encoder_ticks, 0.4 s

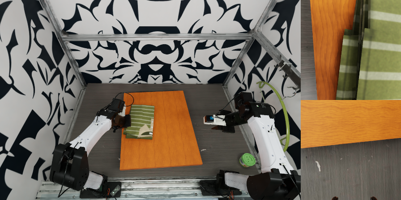R joints -7 72 77 -81 -23 -94, 242 -264 228, 27 36 -89, 96 -5 27, 33. L joints -18 83 60 -42 7 -21, 317 186 120, 36 -24 -90, -1 -97 26, 0. Camera -125 68 897, 62 -2 -78, -2 -100 1
1970,2868,2925,1130,1784,982,33,1849,2992,2733,1568,2130,1815,0

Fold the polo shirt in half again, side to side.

1970,2868,2925,1130,1784,982,34,1825,3011,2738,1590,2125,1784,0
